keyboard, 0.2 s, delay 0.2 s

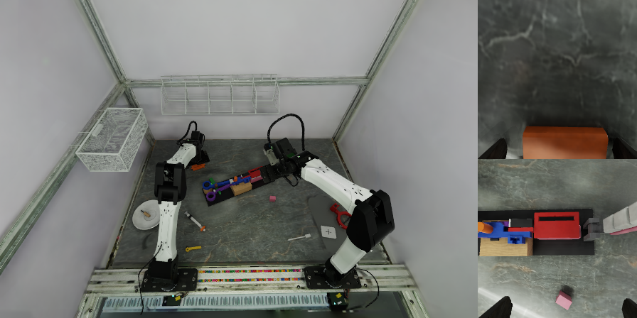R 153 694 501, -20 86 47, 92 -1 40, 92. L -232 855 674, -17 92 35, 91 1 42, 89. Camera 871, 1 77 64, 100 -1 0

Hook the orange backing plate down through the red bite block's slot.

-
